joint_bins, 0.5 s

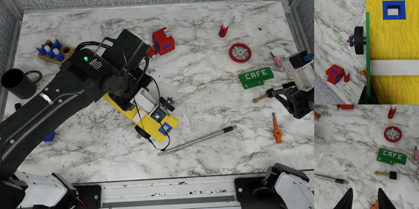R joints -25 55 56 -62 -33 -45, 236 -310 212, 58 33 -74, 49 -87 0, 35. L joints -41 88 81 -61 6 96, 254 59 195, 21 -33 -92, -62 68 -39, 4. Camera -24 27 790, 38 -1 -93, -5 -100 -1

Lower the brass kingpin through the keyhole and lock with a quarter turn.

128 128 128 128 128 128 102 151 184 185 115 152 92 0
